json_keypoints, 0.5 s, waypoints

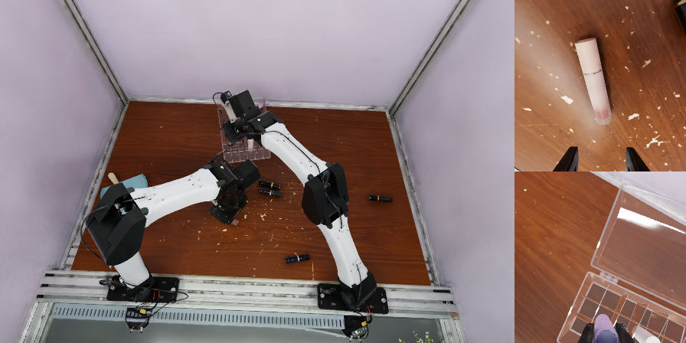R 500 79 152, 55 42 -72, 60 -80 -1, 15. L 217 61 74, 2 -4 -100, 83 -56 4, 37. Camera -107 -17 898, 51 0 -86, 4 -100 2
{"right": {"points": [433.6, 28.4, 238.7, 489.0, 93.2, 152.4, 510.2, 64.8, 152.0]}, "left": {"points": [214.0, 65.8, 193.4, 240.3, 45.3, 74.7, 193.2, 77.4, 72.4]}}

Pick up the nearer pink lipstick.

{"right": {"points": [433.1, 29.3, 238.8, 490.6, 91.3, 152.3, 508.6, 66.6, 152.0]}, "left": {"points": [212.0, 69.2, 189.1, 234.1, 54.3, 68.6, 186.5, 86.2, 69.6]}}
